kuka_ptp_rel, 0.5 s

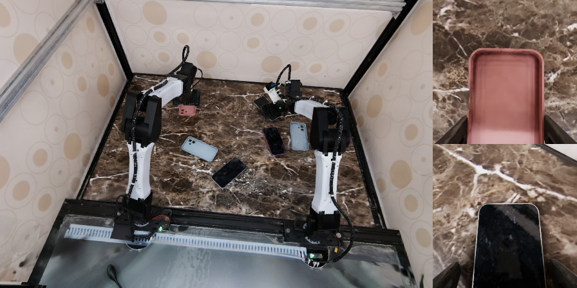R joints 8 137 99 -14 -21 -24, 572 -161 18, 52 44 -73, 63 -77 -1, 94. L joints -11 125 100 -39 -8 -14, 517 217 73, 45 4 -89, 7 -100 -1, 73. Camera -194 33 858, 53 4 -84, 9 -100 2

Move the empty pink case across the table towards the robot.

R: PTP_REL {A1 0.14, A2 0.00, A3 0.07, A4 -0.05, A5 0.08, A6 0.11}
R: GRIP(94.6)
L: PTP_REL {A1 -4.02, A2 -10.80, A3 -12.71, A4 0.63, A5 -3.60, A6 -7.09}
L: GRIP(56.1)
